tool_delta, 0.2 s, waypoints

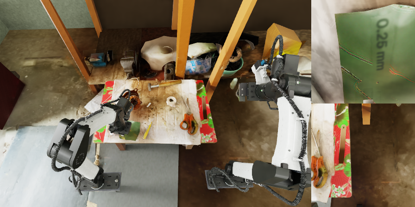R 371 594 399, -1 87 50, 100 1 0, 94. L -191 887 350, 0 100 1, 97 1 -23, 8. Camera 916, -1 86 51, 100 2 0

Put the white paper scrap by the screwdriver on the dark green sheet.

R500500500 L496502504499498500496
